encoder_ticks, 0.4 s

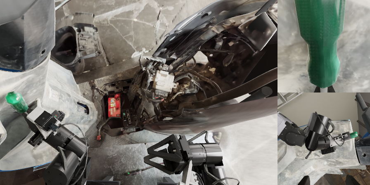R joints 5 77 86 74 -79 20, 199 -28 904, -6 98 21, 49 -15 86, 47. L joints -9 73 94 19 -57 51, 303 308 944, 54 77 35, 84 -47 -27, 7. Camera 216 4 1357, 33 1 -94, 3 -100 0
2101,2929,3023,2884,1149,2276,47,1951,2877,3113,2263,1398,2623,7

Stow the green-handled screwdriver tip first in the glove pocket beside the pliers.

2101,2929,3023,2884,1149,2276,48,1951,2877,3115,2263,1398,2625,46
